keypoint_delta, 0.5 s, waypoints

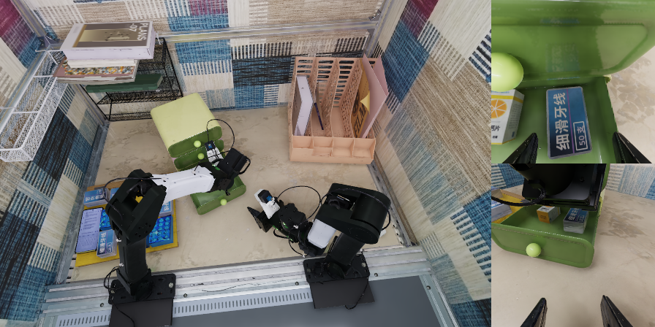R 17 834 377, -67 33 67, 71 0 71, 49. L -118 822 522, -21 69 69, 92 -10 38, 70. Camera 901, -2 84 55, 100 2 0

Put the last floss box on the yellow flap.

R500501499498499501505498506 L495555496495487509503490513
